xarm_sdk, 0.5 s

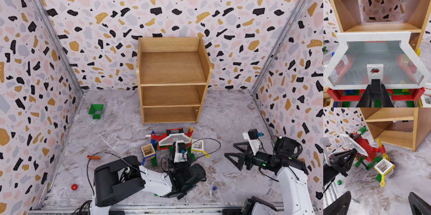R 220 -244 187, 55 73 -40, 65 -68 -34, 86. L 266 -14 142, 99 11 -11, 11 -99 -3, 12. Camera -127 69 883, 64 -3 -77, -2 -100 2
right.set_servo_cartesian([220.5, -243.6, 187.2, -139.6, -58.2, 7.8])
right.set_gripper_position(809)
left.set_servo_cartesian([265.6, -14.2, 141.6, -166.4, -83.7, -7.2])
left.set_gripper_position(112)

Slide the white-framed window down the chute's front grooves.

right.set_servo_cartesian([220.5, -243.6, 187.3, -139.6, -58.2, 7.8])
right.set_gripper_position(813)
left.set_servo_cartesian([265.9, -14.3, 129.3, -165.9, -83.8, -7.4])
left.set_gripper_position(0)
